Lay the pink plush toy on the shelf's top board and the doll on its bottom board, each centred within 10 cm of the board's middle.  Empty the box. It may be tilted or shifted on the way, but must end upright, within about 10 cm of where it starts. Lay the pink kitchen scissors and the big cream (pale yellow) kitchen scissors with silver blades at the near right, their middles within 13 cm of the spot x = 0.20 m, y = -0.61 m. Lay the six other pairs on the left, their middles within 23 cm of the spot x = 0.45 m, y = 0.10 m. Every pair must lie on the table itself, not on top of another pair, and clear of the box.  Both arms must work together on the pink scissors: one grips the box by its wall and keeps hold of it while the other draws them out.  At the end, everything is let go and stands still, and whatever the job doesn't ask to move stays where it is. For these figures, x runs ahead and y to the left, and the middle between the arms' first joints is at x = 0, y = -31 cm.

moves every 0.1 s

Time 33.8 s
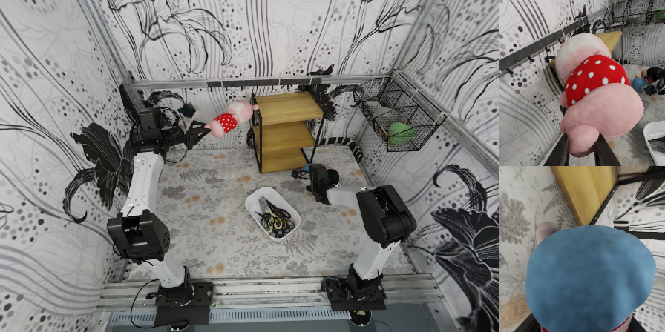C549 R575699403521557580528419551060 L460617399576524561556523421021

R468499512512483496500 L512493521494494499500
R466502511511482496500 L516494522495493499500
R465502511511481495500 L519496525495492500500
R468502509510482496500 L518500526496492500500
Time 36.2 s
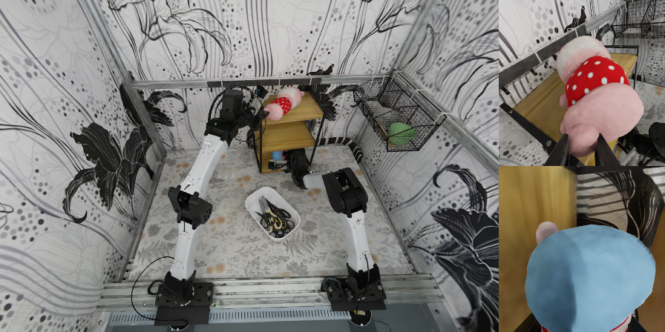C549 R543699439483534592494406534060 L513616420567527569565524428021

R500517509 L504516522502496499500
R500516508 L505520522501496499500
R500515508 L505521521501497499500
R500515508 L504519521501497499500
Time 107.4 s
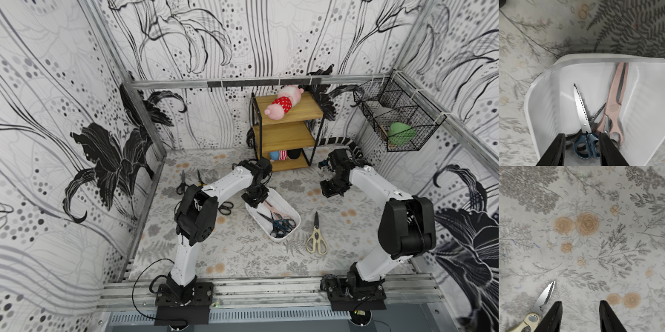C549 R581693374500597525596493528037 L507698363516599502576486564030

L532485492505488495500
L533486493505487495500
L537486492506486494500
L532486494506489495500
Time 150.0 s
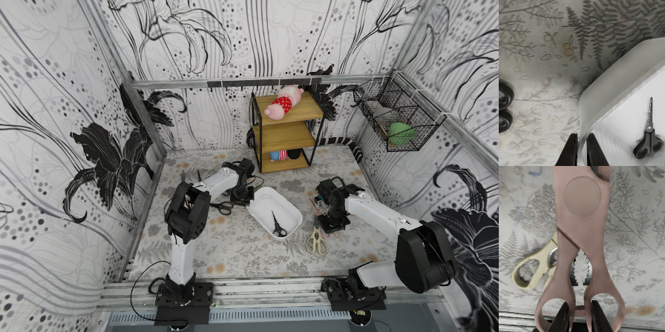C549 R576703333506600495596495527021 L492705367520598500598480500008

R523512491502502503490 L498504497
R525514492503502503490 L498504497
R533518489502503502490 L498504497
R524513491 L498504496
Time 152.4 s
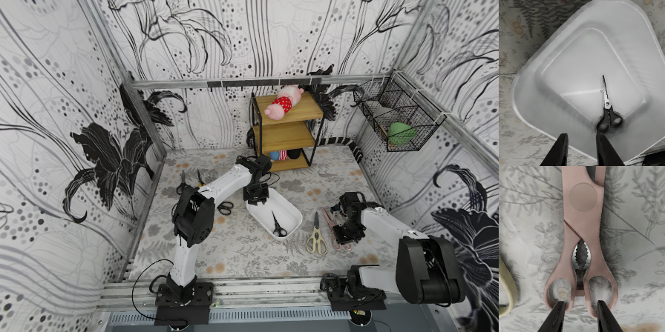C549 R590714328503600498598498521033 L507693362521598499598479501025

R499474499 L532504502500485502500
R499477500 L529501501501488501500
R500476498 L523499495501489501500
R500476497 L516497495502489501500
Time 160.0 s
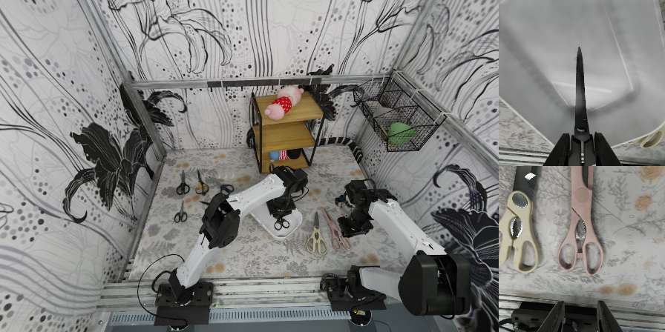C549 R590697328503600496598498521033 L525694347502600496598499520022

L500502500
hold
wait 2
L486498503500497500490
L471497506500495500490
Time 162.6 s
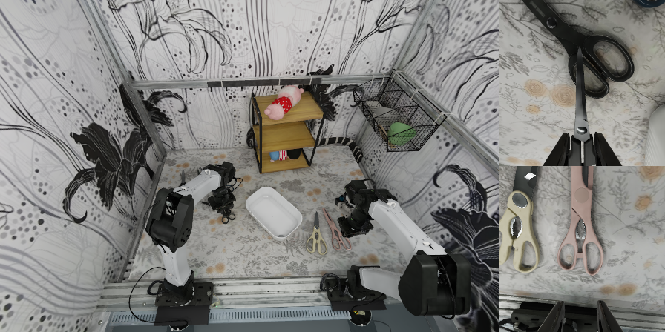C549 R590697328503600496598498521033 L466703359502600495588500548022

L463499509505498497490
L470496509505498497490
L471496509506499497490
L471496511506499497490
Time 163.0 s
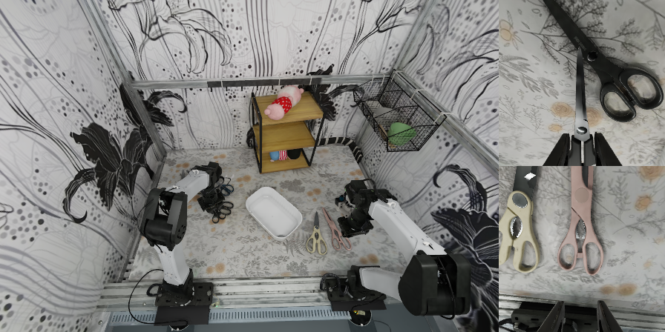C549 R590697328503600496598498521033 L455706361503600495585500552022

L464499511506499497490
L471497510505498498490
L471499509505499498490
L470501509504499498490
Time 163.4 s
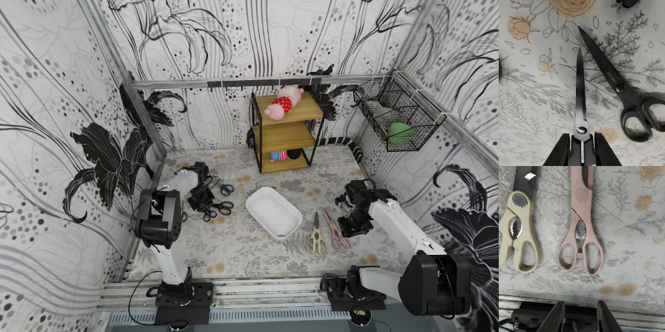C549 R590697328503600496598498521033 L444707363504600497583498556022

L463505509503499498490
L471504508503499498490
L481515507502500498490
L488522507503501498490
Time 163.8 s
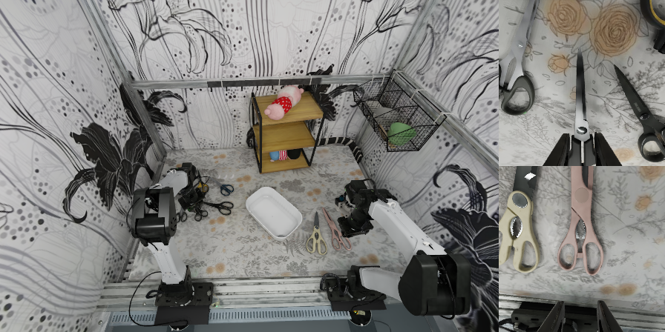C549 R590697328503600496598498521033 L434709365505600499581497559022

L493526505502501498490
L496524505502501498490
L499512508504501498490
L500503509505501498490
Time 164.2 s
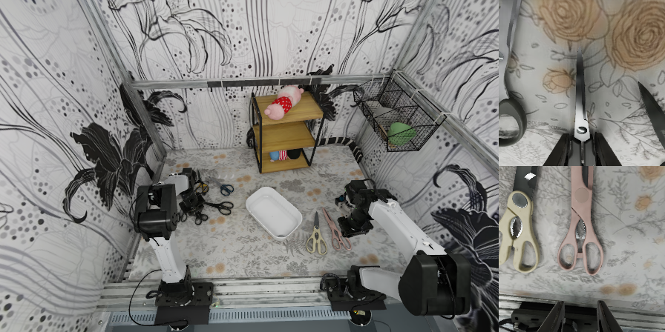C549 R590697328503600496598498521033 L433718364505600497581498558022

L500499508504500498490
L500499506503500498490
L501499506503500499518
L500499506503500499518
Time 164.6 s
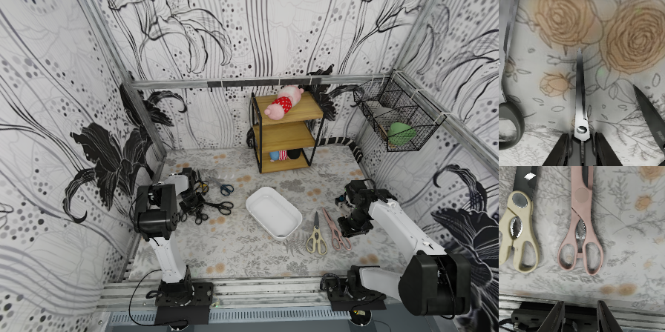C549 R590697328503600496598498521033 L433718366505600499582496558030

L500499505503500499516
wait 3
L499487500
L499475499
L499461501
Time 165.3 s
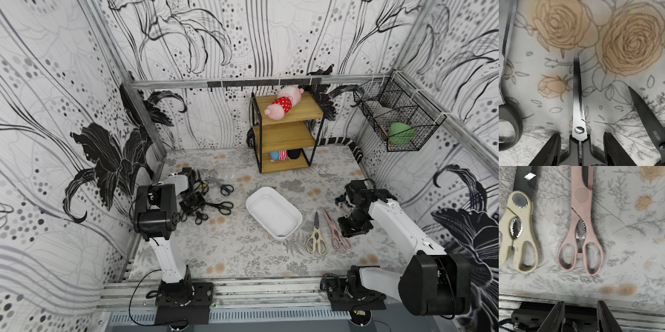C549 R590697328503600496598498521033 L433718366506600499581496558038

L499448501
L499432501
L500423496
L500442491
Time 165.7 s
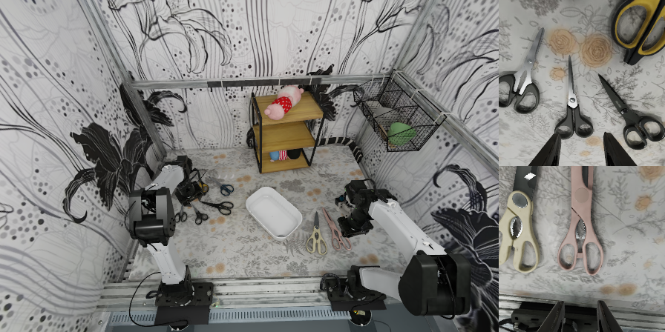C549 R590697328503600496598498521033 L433699370506600504581493558038

L501465486496500499500
L502485483494500499500
L502491487495500499500
L501491492
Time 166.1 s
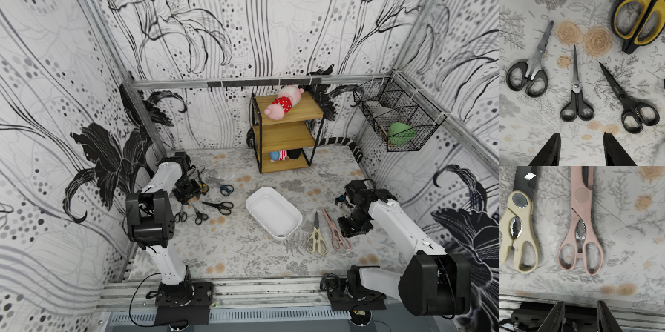C549 R590697328503600496598498521033 L433695368506600501581495558038

L501491495
L500492498
L500493500
L500494500
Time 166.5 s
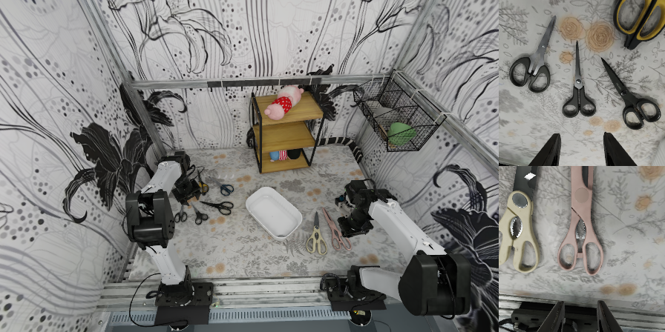C549 R590697328503600496598498521033 L433694366506600499581496558038

L500496500
L500497500
hold
hold
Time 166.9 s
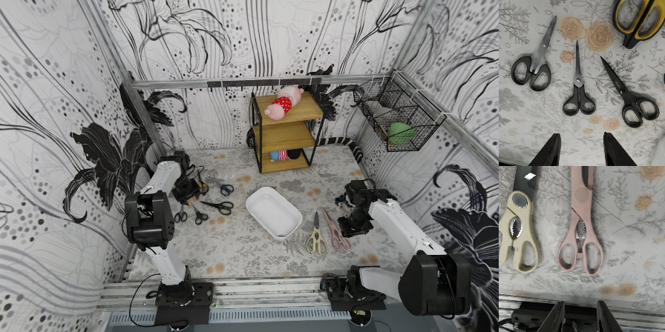C549 R590697328503600496598498521033 L433693366506600499581495558038

hold
hold
hold
hold
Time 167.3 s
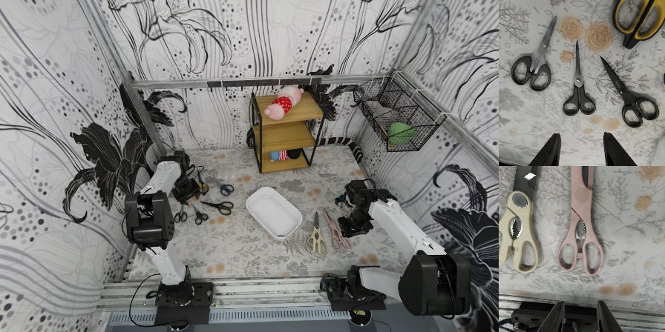C549 R590697328503600496598498521033 L433693366506600499581495558038

hold
hold
hold
hold
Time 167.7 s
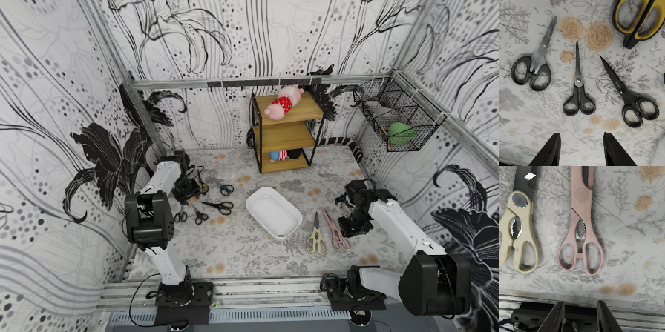C549 R590697328503600496598498521033 L433693366506600499581495558038

hold
hold
hold
hold
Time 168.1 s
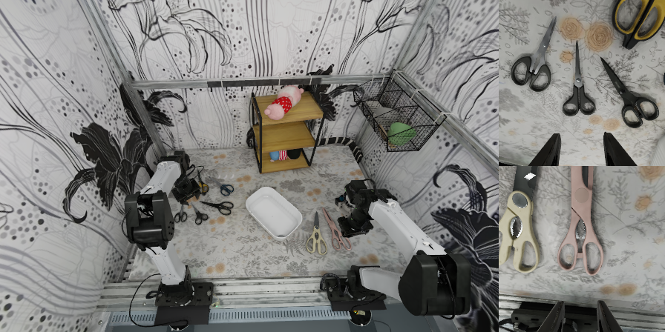C549 R590697328503600496598498521033 L433693366506600500581495558038

done
